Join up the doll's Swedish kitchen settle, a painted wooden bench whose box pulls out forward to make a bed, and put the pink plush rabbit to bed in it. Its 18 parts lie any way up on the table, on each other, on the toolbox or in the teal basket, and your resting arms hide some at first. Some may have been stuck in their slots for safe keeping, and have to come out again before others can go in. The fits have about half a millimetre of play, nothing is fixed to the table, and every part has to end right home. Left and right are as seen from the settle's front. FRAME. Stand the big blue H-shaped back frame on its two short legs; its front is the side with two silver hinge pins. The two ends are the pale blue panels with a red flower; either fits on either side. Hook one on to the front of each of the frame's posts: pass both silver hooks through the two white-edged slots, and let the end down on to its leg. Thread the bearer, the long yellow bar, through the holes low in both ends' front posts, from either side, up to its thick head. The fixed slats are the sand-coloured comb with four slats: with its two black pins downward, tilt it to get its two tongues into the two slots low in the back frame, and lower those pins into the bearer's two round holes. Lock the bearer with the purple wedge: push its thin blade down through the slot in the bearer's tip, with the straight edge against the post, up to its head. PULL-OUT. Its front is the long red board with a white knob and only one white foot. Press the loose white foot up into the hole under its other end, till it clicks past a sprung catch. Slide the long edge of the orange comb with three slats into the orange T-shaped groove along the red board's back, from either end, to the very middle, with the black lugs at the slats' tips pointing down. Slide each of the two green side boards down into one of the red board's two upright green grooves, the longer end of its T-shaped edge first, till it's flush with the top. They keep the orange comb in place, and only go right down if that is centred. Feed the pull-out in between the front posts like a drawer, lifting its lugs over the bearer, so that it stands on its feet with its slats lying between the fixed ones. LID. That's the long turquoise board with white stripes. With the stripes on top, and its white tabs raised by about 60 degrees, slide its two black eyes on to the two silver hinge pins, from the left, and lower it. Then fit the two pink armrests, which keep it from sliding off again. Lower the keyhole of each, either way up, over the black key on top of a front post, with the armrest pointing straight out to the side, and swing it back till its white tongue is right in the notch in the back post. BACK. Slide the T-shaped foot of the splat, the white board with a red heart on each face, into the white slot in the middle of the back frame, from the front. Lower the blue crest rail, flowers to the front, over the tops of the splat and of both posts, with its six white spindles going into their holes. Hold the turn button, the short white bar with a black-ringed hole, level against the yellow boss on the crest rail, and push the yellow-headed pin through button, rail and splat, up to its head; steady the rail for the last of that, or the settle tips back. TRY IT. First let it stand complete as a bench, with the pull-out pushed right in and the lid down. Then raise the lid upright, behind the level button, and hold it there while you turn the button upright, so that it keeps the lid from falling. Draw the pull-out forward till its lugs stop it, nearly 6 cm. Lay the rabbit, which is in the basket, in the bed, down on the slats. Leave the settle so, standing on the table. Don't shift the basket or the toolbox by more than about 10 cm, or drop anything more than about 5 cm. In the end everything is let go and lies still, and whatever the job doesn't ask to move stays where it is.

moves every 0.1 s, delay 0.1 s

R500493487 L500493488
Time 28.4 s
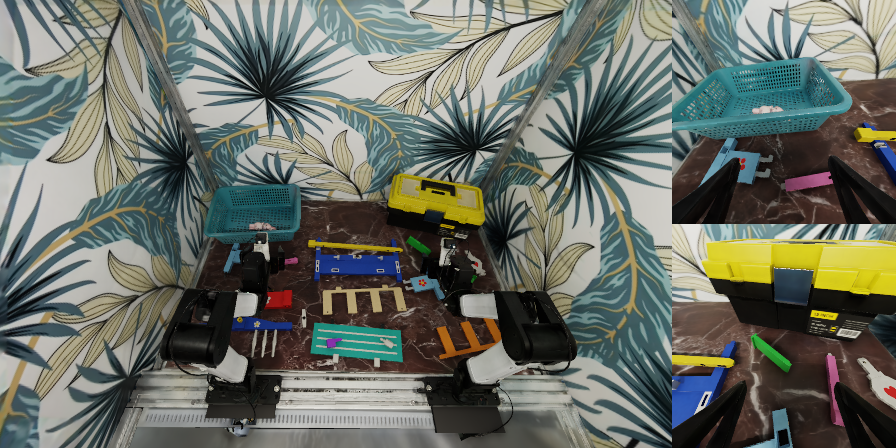C550 R595700383507542590600496494094 L443696388493533594599509504093

R499485474 L501486475
R499478464 L501479466
R496464466498499501500 L504469466497501498500
R491460468493498501500 L507468467490502496500
R486456472487498502500 L511466471482503493500
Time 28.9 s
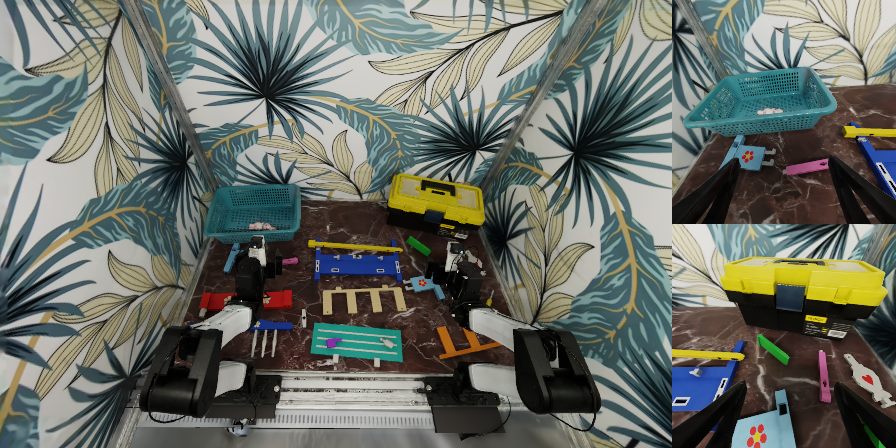C550 R595690373507540592600496494094 L443687379494531595600508503093

R484453477483498503500 L514464477477505491500
R488454483478499503500 L513466483472504492500
R492458485474500502500 L511472485468504493500
R498459490471502501500 L508472489467503495500
R501460494470502501500 L505470493467502497500
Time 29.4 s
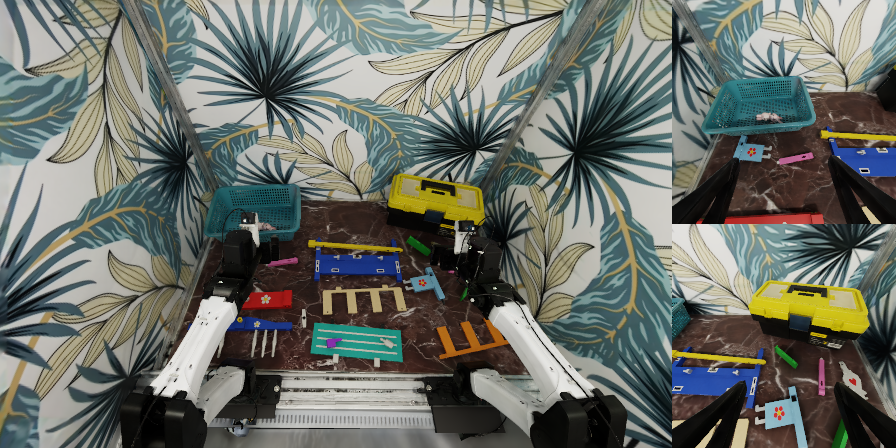C550 R589662371502550587600498499094 L446661376500547588600501500093

R502481491475502500500 L503487490474501498500
R502501486482501500500 L502504485482501498500
R501516482487501501500 L501518481487501499500
R501512487492501501500 L501514487491501499500
R501505493496501501500 L501507492496501499500
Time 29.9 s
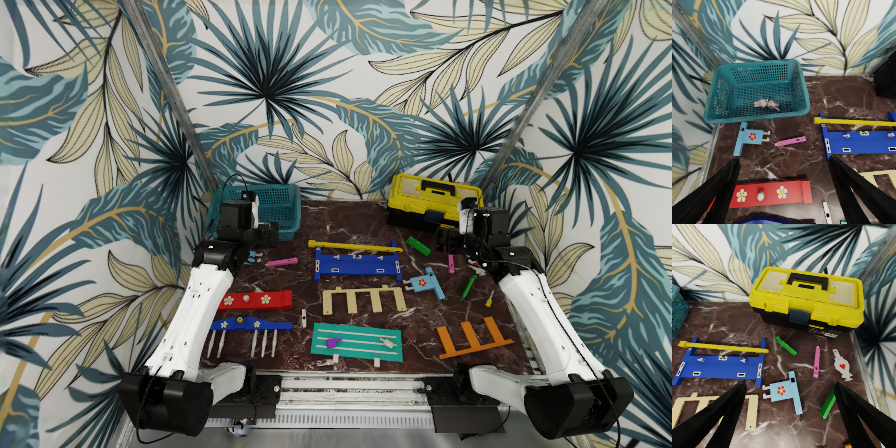C550 R589654371502567574600498499094 L448655375502565576600499498093

R500501496 L501503495
R500499498 L501501497
R500497500
R500496501
R500495501 L499498500
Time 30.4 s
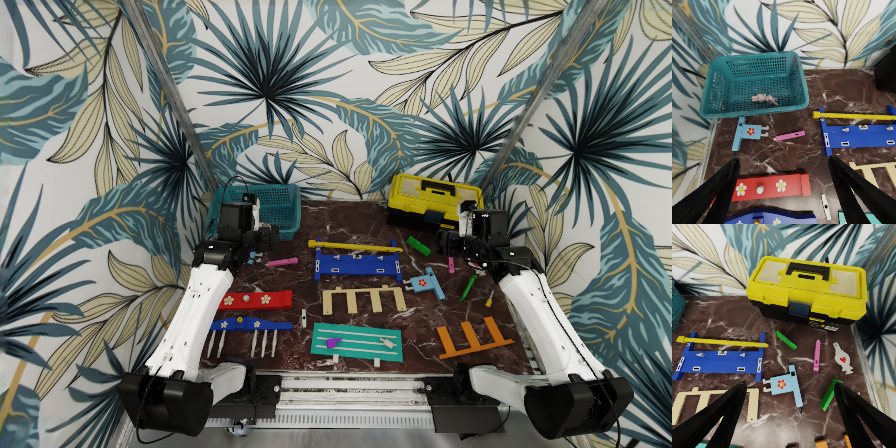C550 R589655369503570571600498498094 L448657374503568573600499497093

R500495501 L499498500
R500495501 L499498500
R500496501
R500496501
R500498501
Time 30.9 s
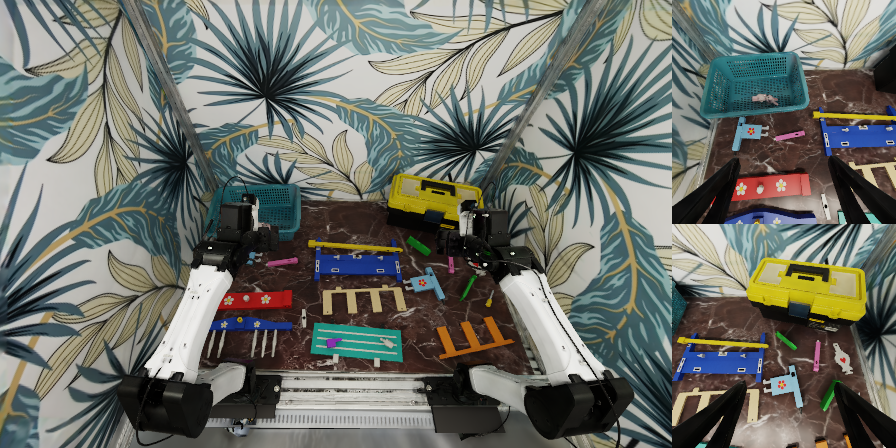C550 R589655369503570572600499498094 L448656373503567574600498498093

R500498501
hold
hold
R494502492493500500500 L506502493493500500500
R489504483486499500500 L511504484485500500500
R487508476479500500500 L514505477479500500500
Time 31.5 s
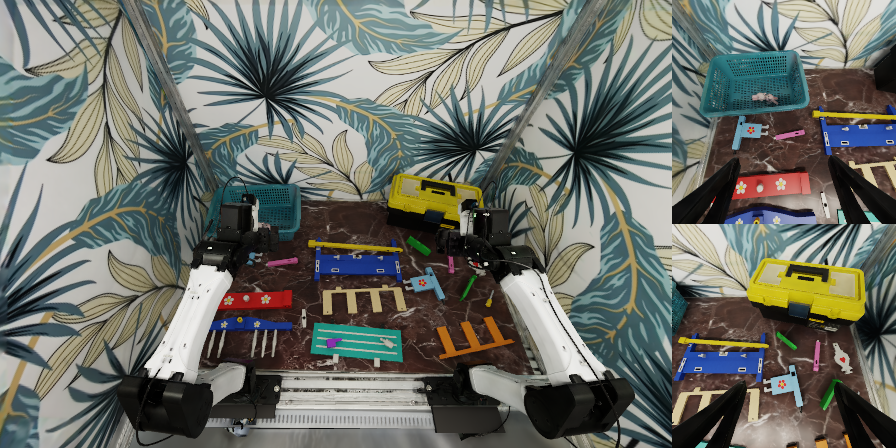C550 R589653369502570571600499498094 L448656372503569572600498498093

R486517470473500500500 L515507473475500500500
R488523465470501499500 L513513468472499501500
R490525462468502498500 L512516465470498502500
R491523461470502497500 L510516464472498502500
R494521464473502497500 L507514466474498503500
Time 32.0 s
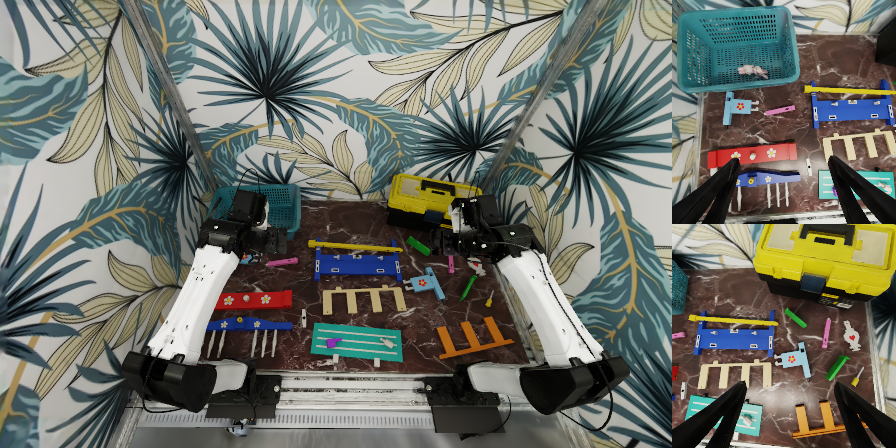C550 R582653363499586551600501500094 L455657365506586551600495497093

R496519467476502497500 L505511470478498503500
R499515474482501497500 L503508478484499502500
R498513478484501498500 L503507481486500502500
R498511480486500498500 L503505483487500502500
R497510482486500498500 L505504485488500502500
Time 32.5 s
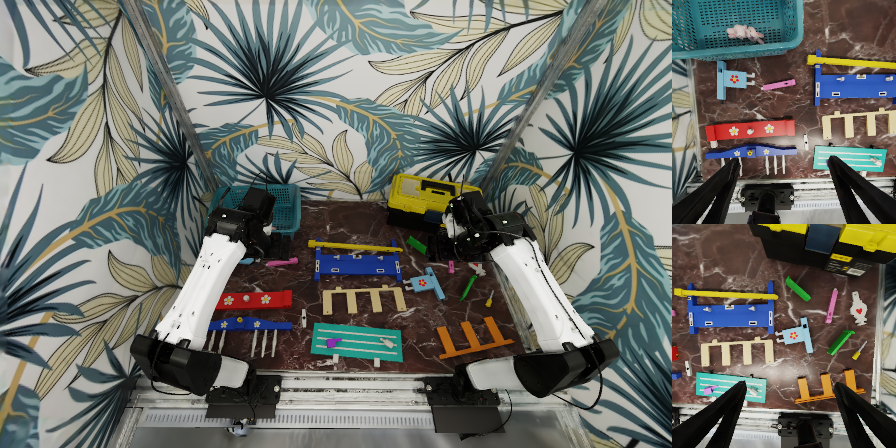C550 R580656356501594533600500498094 L457660357503594534600497499093

R496511482486500498500 L506504485488500501500
R496511482486500499500 L506504485488500501500
R496511481486500499500 L506503485488500501500
R497509484489500499500 L504503488490501501500
R498508487491500498500 L503503490493501501500
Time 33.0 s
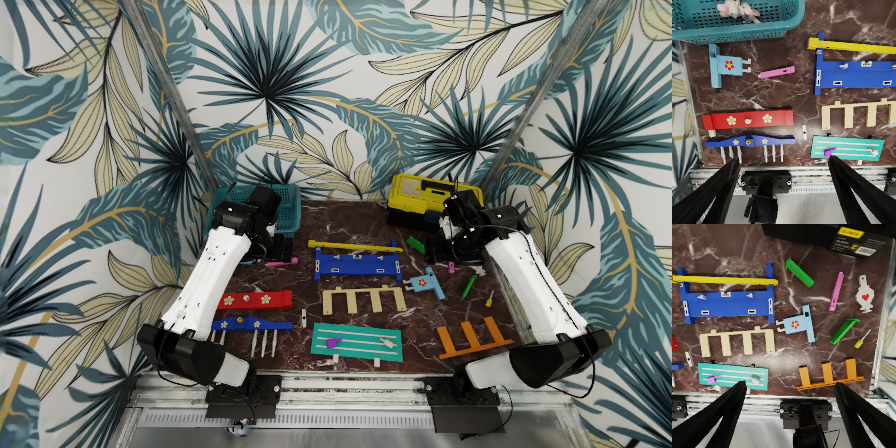C550 R578657353501597523600500498094 L458661354503597524600497500093

R499507489493500498500 L501502492495501501500
R500506492494500498500 L501501494496501501500
R501506492494499498500 L501501494496501501500
R500506493494499498500 L501501494496501502500
R500506494495499499500 L501501495496501501500
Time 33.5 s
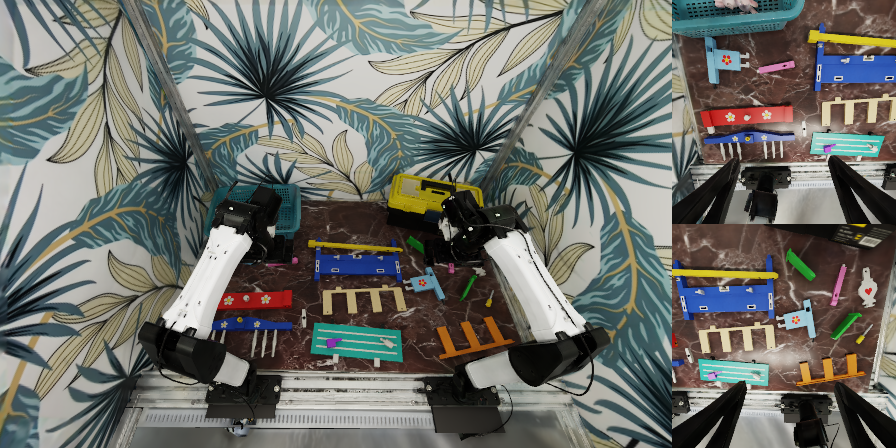C550 R578657351501598520600499498094 L459661353503598521600497500093

R500504496497499499500 L501501497
R501502497
R501501498
hold
hold
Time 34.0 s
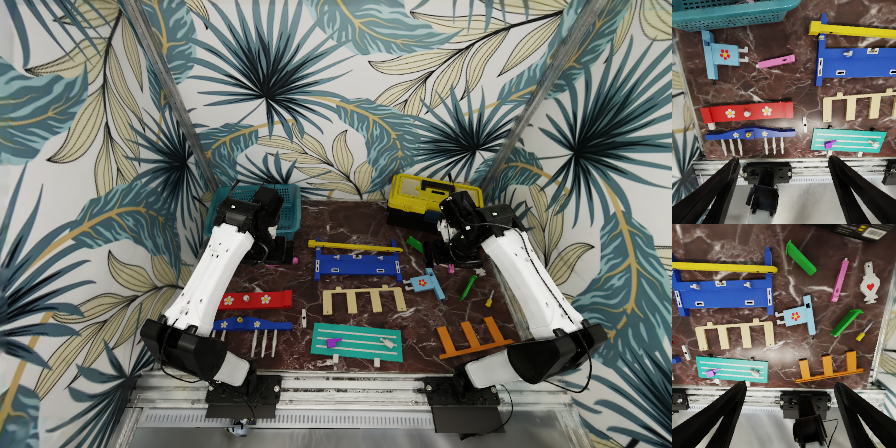C550 R577658350502598517600499498094 L459661352502598518600498499093

hold
R491513498503499498460
R483525496506499497460
R478531496508499496478
R478528502513501497500
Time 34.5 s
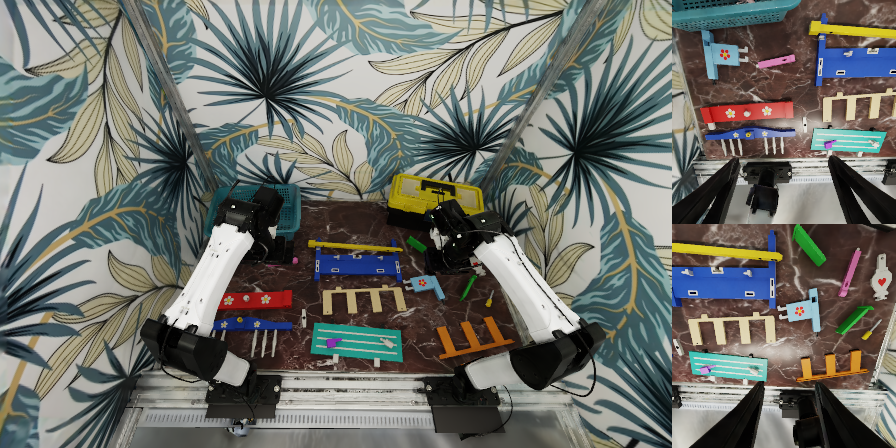C550 R573665347503599515600496503055 L459661352502598518600498499093

R478526508517503497500
R478526508518504498500
R477525509519504499500
R476525511519505501500
R477524511519505502500
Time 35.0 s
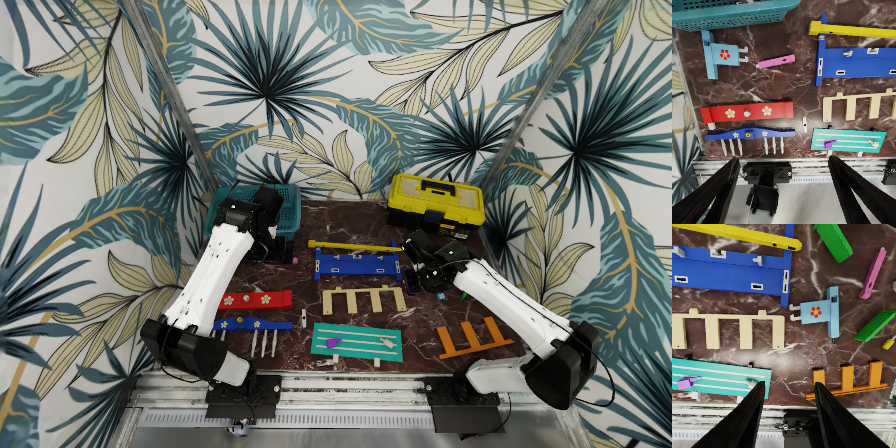C550 R563680343508596525599490508054 L459661352502598518600498499093

R476524511520505503500
R475524510520504504500
R474522511520504505500
R473522511520504507500
R472522511520505508500
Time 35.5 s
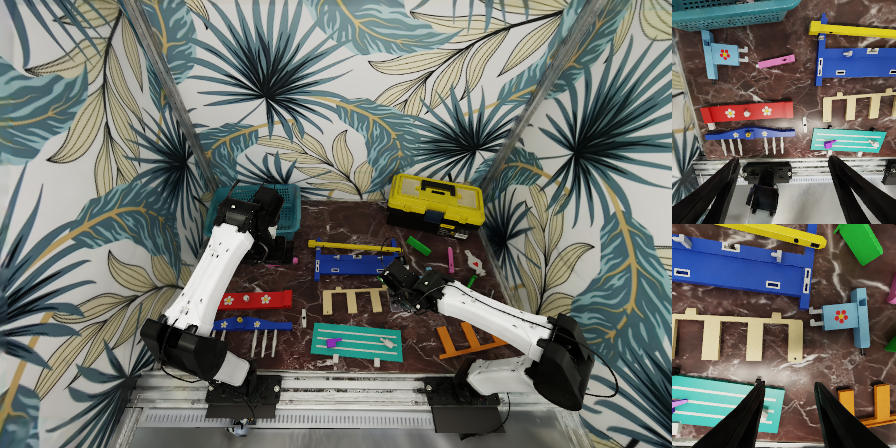C550 R554694341508591540599488509054 L459661352502598518600498499093

R473523511519505508500
R480515512515505507500
R483510512514505507500
R485507512513504507500
R486510509512504506500
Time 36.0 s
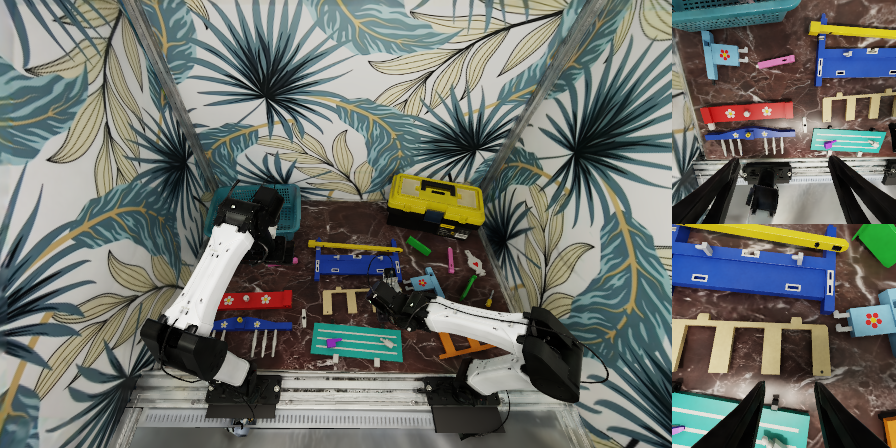C550 R546703340503585553599492507054 L459661352502598518600498499093

R489510507510503505500
R490507507509504505500
R492504508508503504500
R493504507508503503500
R495504506507503503500
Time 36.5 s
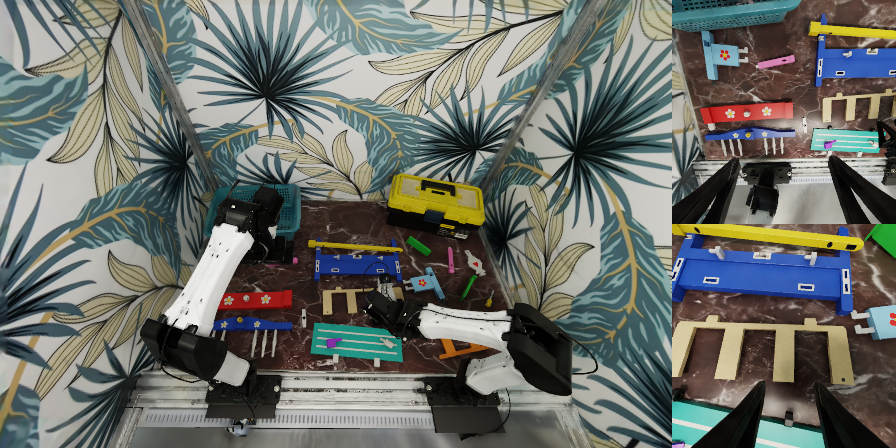C550 R542708340499581558600496507054 L459661352502598518600498499093

R496505505507503503500
R497504505506503502500
R498502505506503502500
R500500506505503501500
R501499506504503501500
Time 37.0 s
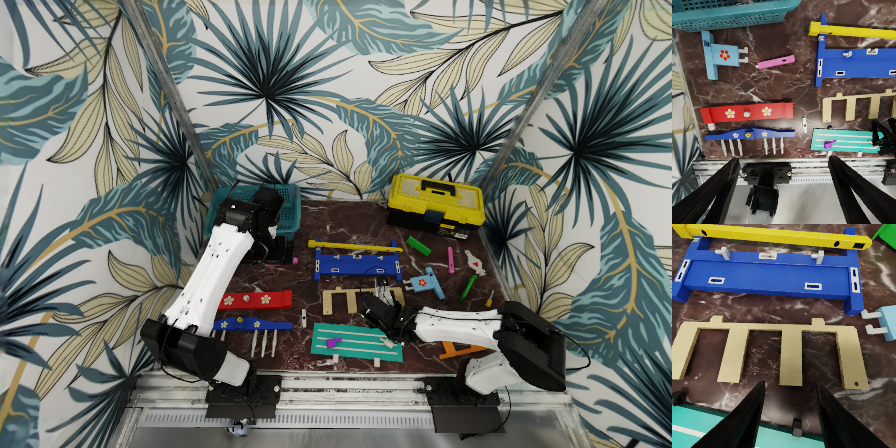C550 R540710340497579561600498507054 L459661352502598518600498499093

R502499505504503501500
R503499505504503500500
R503499505504503500500
R503500504503503500500
R502500502
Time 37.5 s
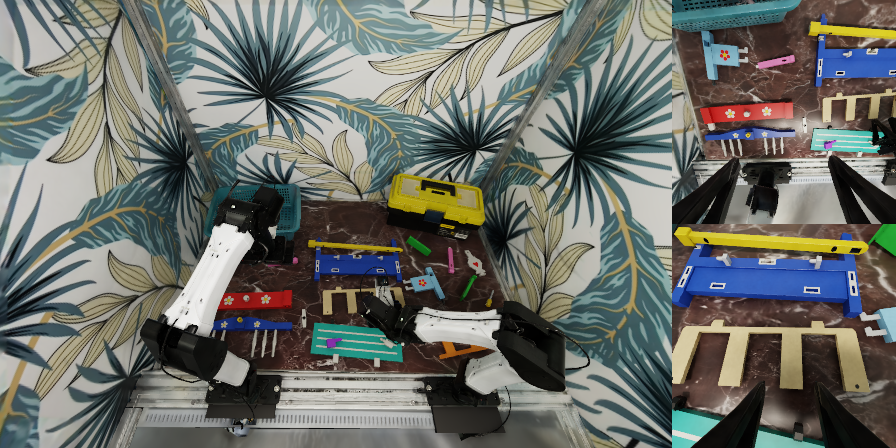C550 R540710341498578563600498506054 L459661352502598518600498499093

hold
hold
hold
hold
hold
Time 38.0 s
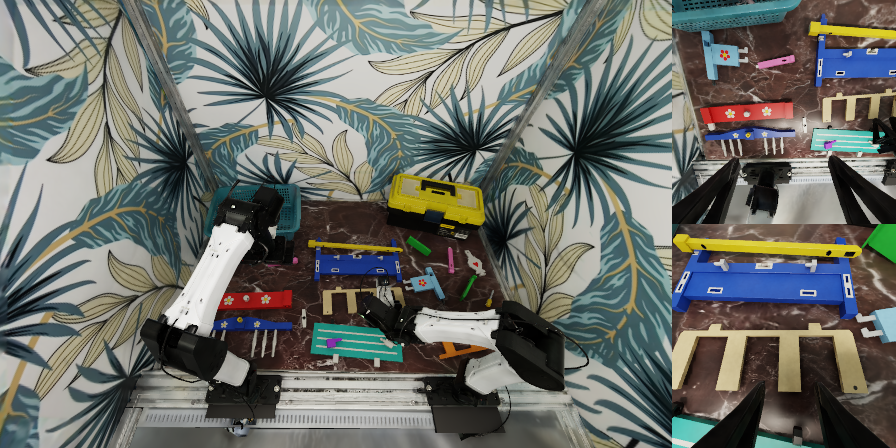C550 R540710342499577564600498504054 L459661352502598518600498499093

R500508506
R500513512
R500516515
R499511512
R496507511
R495507509
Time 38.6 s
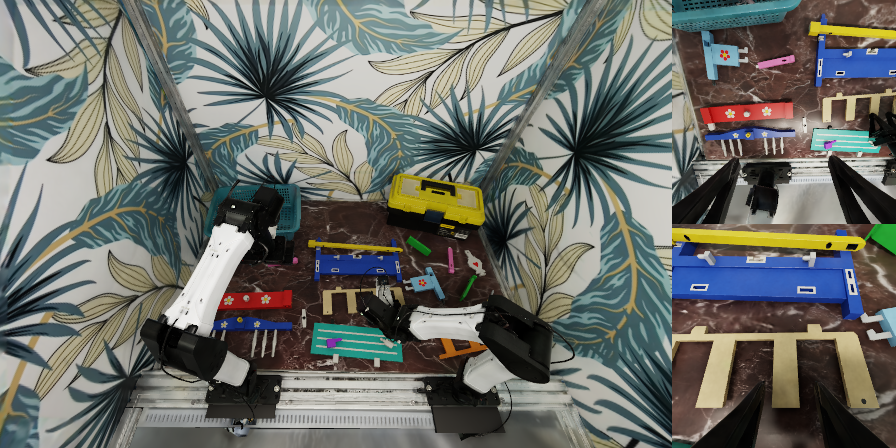C550 R541714345501577564600497503054 L459661352502598518600498499093

R496508509
R496508507
R496508507
R496505505
R497506506
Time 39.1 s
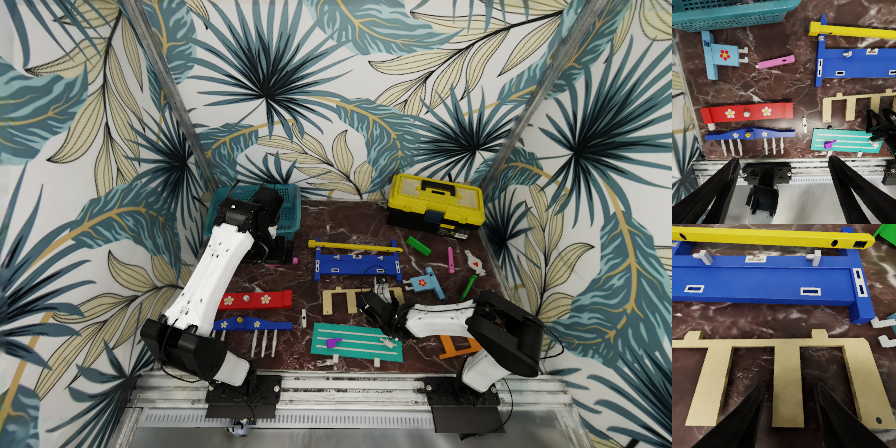C550 R540717347500576565600498503054 L459661352502598518600498499093

R497506506
R498506505
R498504503
R497502501
R497501501
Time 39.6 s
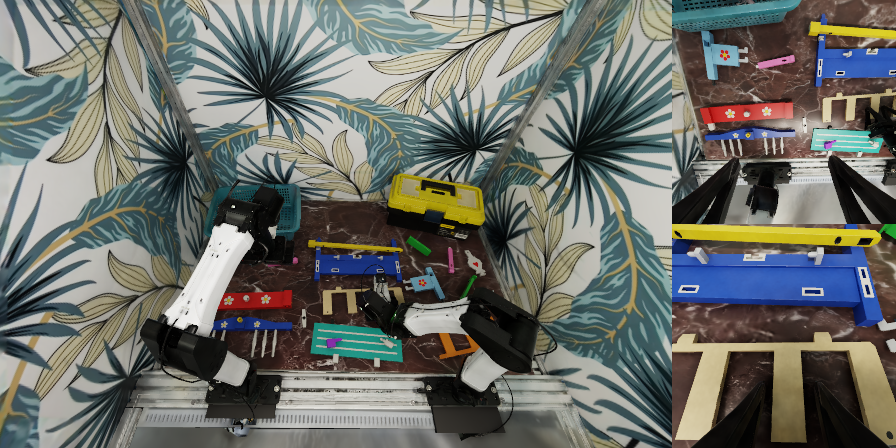C550 R540718349500576565600498503054 L459661352502598518600498499093

R498502500
hold
R499501500499500500460
R499500500499500500460
R499500500500500500466
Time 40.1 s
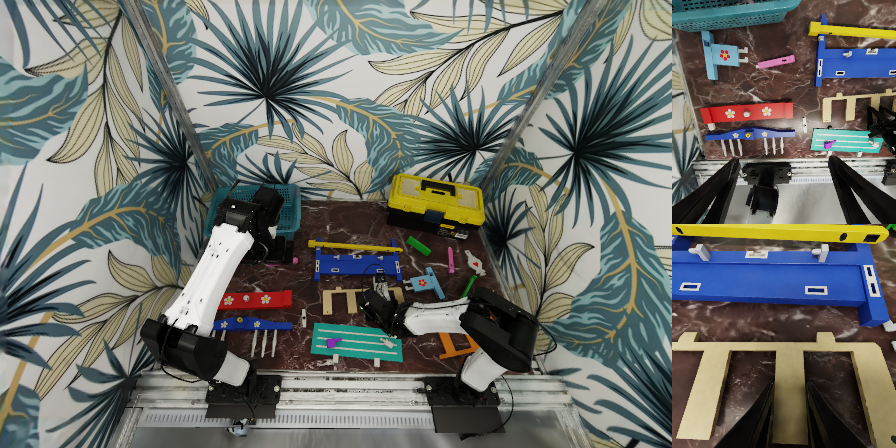C550 R540719349498577564600498504032 L459661352502598518600498499093

R500499500500500500472
R500499500500500500472
R499499500500500500472
R499499500
R499499500
R499499501
R500499500
R500491500
R500482500
R500474500
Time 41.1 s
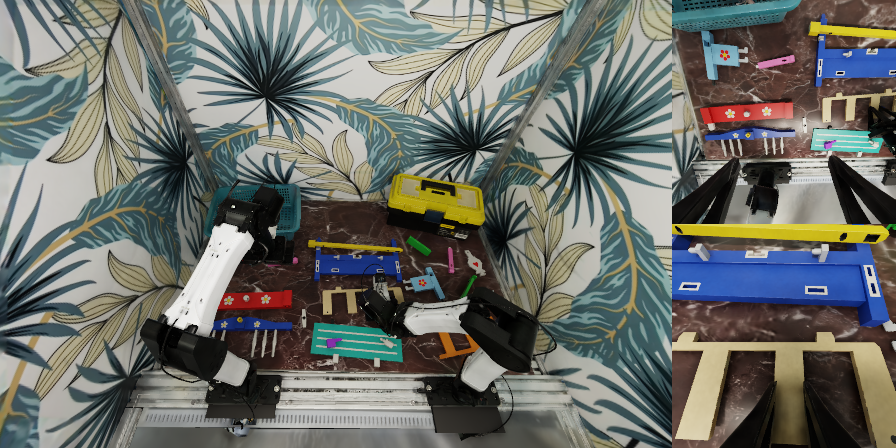C550 R540719349499577563600498504029 L459661352502598518600498499093

R500467501
R497453510
R496443518
R495436526501501501490
R496436528
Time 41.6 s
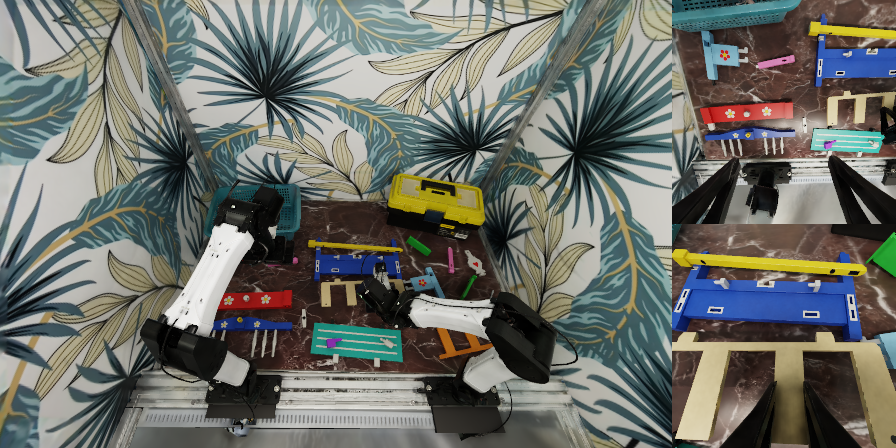C550 R538705353498577563600499504029 L459661352502598518600498499093

R497442529
R498448531498499497490
R496457538498498497490
R493468543497498496490
R492482542497498496490
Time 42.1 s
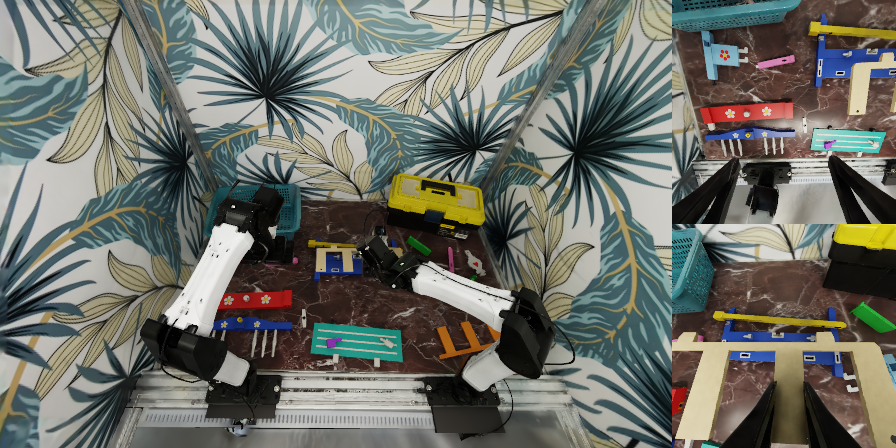C550 R535681369498576565600501502029 L459661352502598518600498499093

R491490540497497497490
R491494536498497498490
R491496537
R489497540
R489497540
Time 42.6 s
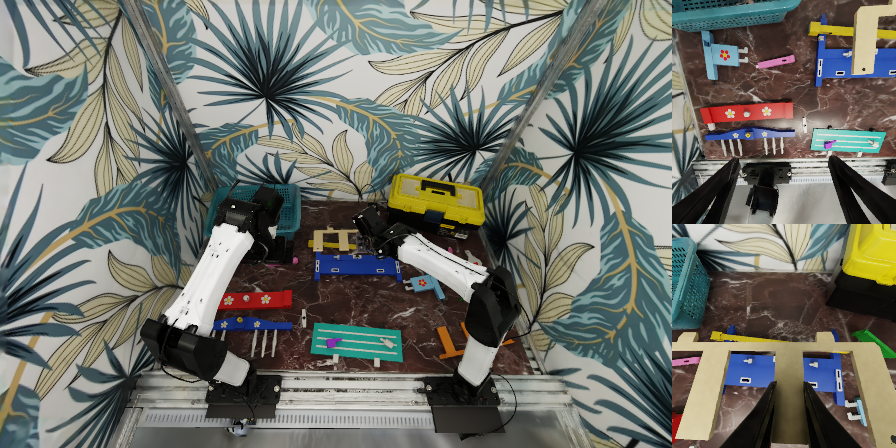C550 R532678386500579561600498503029 L459661352502598518600498499093

R489501541
R489503541
R489504540
R489511538502499501490
R489516536
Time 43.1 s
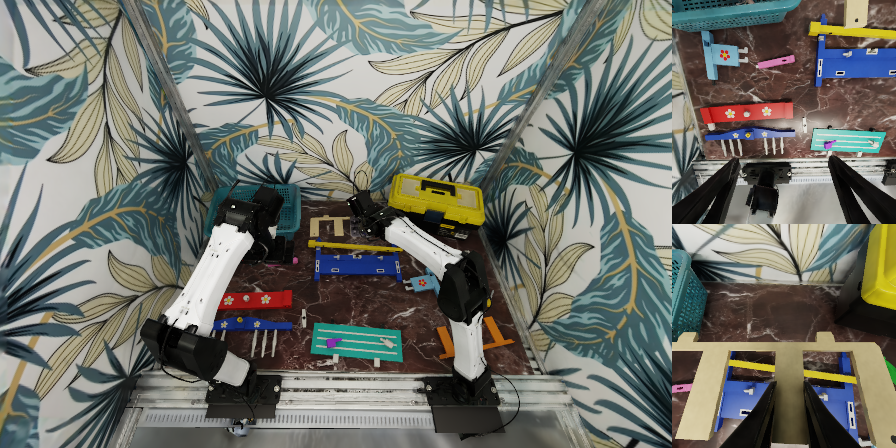C550 R528681403500579561600498503029 L459661352502598518600498499093

R490518534503499501490
R489522534503499501490
R490523533504499502490
R489521533505499503490
R490524531505499503490
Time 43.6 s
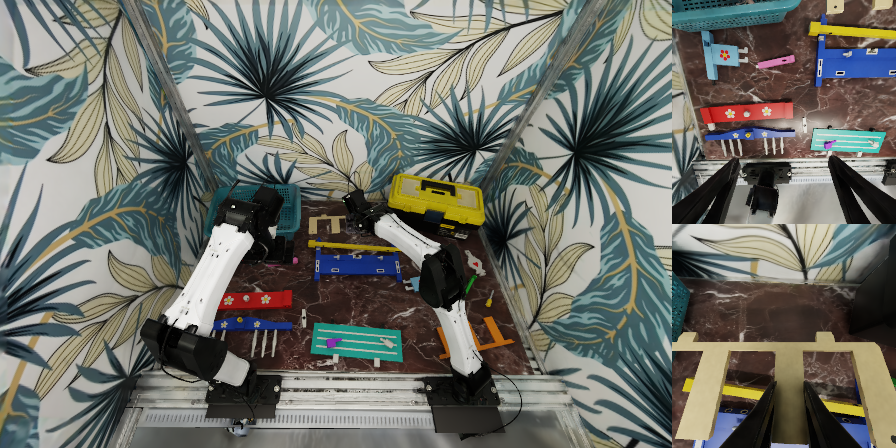C550 R526694414501580559600496504030 L459661352502598518600498499093

R489524530506499503490
R490523528506499503490
R491513522506499503490
R492508520506499504490
R492504519506500504490
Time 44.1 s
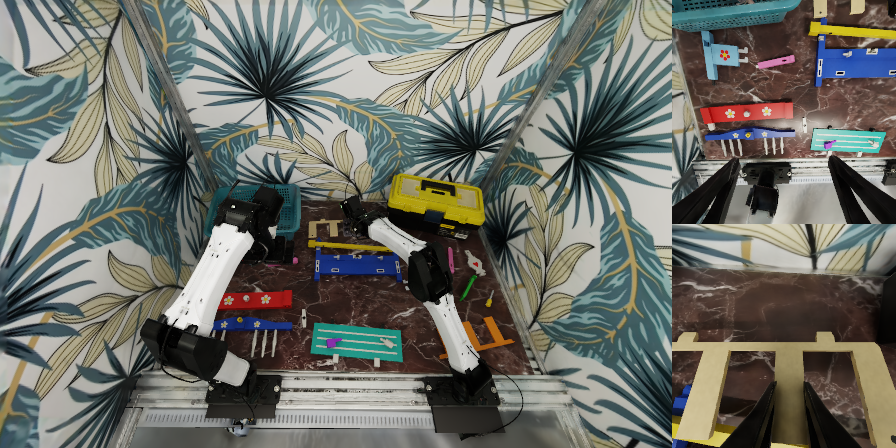C550 R524707420501581559600496505030 L459661352502598518600498499093

R492504520506500504490
R493506518506500503490
R494506515505500503490
R495504513504500503490
R495502513505500503490
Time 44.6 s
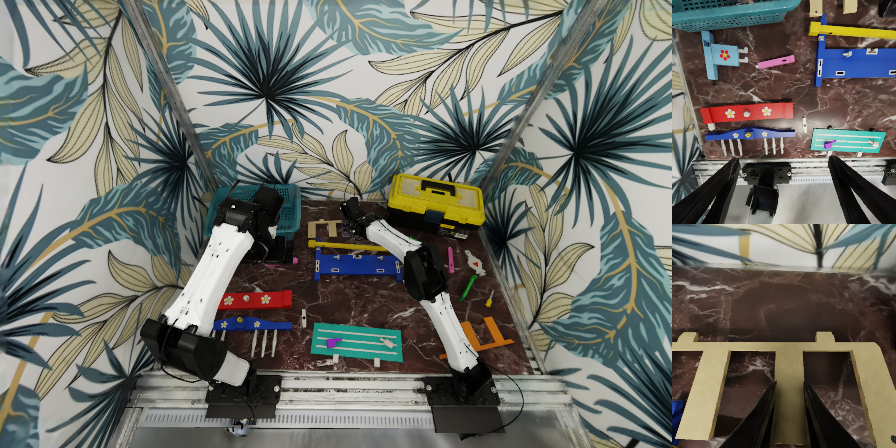C550 R523712424500580560600497505030 L459661352502598518600498499093

R495500514505500503490
R495501513505500502490
R495501513504500502490
R496499511504500502490
R496496510504500502490
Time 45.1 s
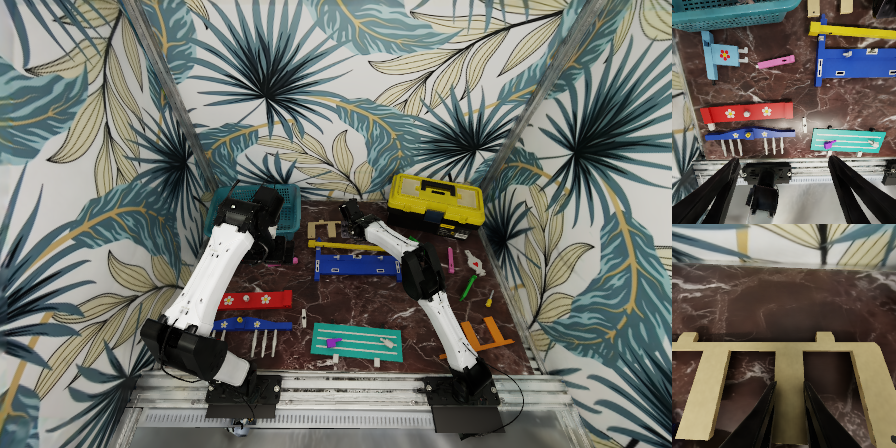C550 R523715425500580561600497505030 L459661352502598518600498499093

R497494508504500502490
R497494508504500502490
R497494508504500502490
R497494508504500502490
R498495507503500502490
R498496506503500502490
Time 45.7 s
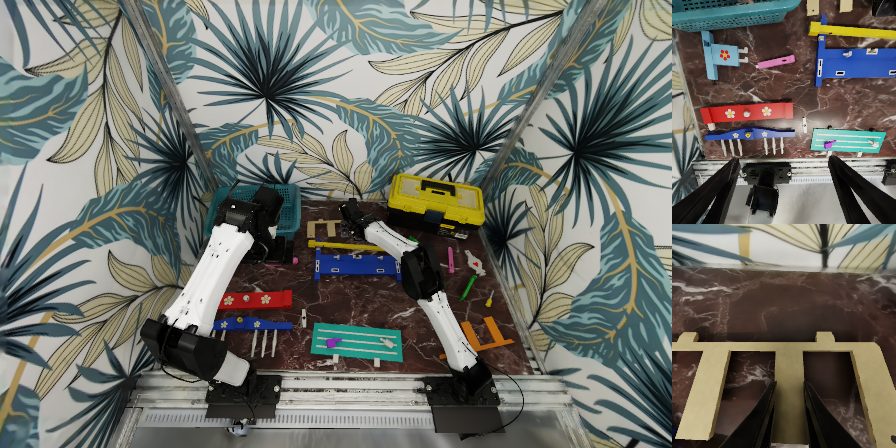C550 R522715426499578562600497505030 L459661352502598518600498499093

R499498503
hold
R500502499
R501503498
R501504497
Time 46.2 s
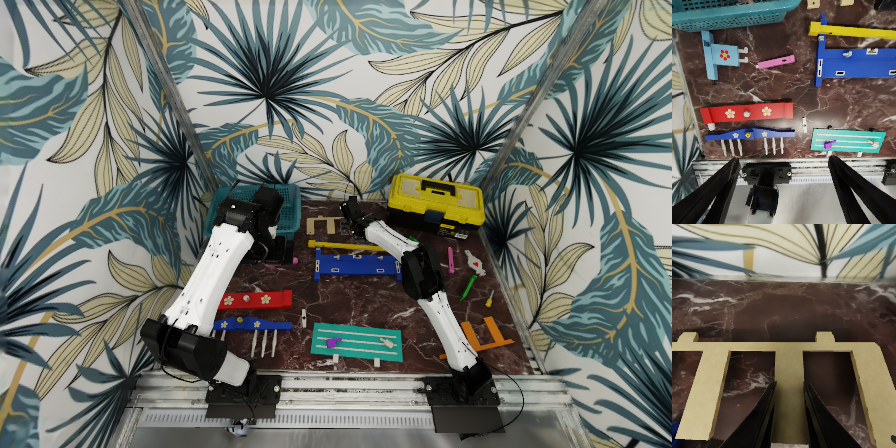C550 R522713428497576564600499505030 L459661352502598518600498499093

R501504497
R501504497
R501501498
hold
hold
